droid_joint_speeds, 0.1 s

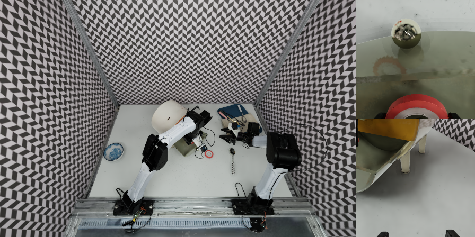R joints -10 111 50 18 -71 -45, 401 -211 84, 39 89 -24, 92 -39 4, 51. L joints -45 131 125 -80 -9 98, 343 -4 105, 15 6 -99, -59 81 -5, 51. Camera -115 65 882, 63 1 -78, 0 -100 -1

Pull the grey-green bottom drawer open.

[-0.04, 0.05, 0.08, -0.05, -0.03, -0.01, 0.42, 0.00, -0.02, -0.10, 0.06, 0.01, 0.02, 0.50]
